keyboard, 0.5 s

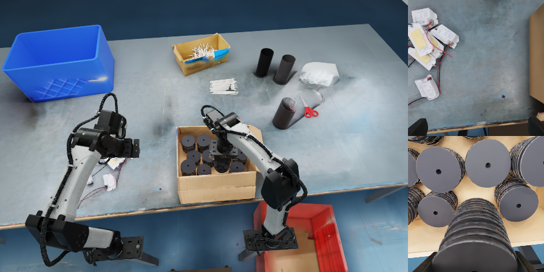R 75 817 428, 1 100 4, 100 -1 -5, 68. L -304 745 417, 3 93 36, 100 -3 2, 93. Camera 996, 0 84 55, 100 0 0

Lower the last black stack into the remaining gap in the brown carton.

R> x42
